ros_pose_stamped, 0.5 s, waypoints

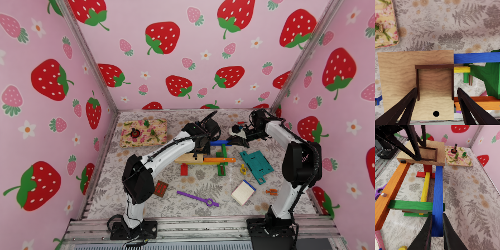R 370 -159 159, 5 83 -56, 100 1 10, 20. L 316 18 183, 37 -2 -93, -7 -100 -1, 74. Camera -107 71 893, 63 -1 -78, -2 -100 0
right_pose: {position: {x: 0.3705, y: -0.1592, z: 0.1588}, orientation: {x: -0.605, y: -0.643, z: -0.359, w: 0.302}}
right_gripper: {position: 0.0202}
left_pose: {position: {x: 0.3157, y: 0.0178, z: 0.1829}, orientation: {x: 0.982, y: -0.033, z: 0.188, w: 0.002}}
left_gripper: {position: 0.0744}

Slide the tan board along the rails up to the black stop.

right_pose: {position: {x: 0.3654, y: -0.1602, z: 0.1498}, orientation: {x: -0.618, y: -0.638, z: -0.340, w: 0.309}}
right_gripper: {position: 0.0602}
left_pose: {position: {x: 0.3130, y: 0.0209, z: 0.1942}, orientation: {x: 0.981, y: -0.034, z: 0.191, w: 0.008}}
left_gripper: {position: 0.0738}
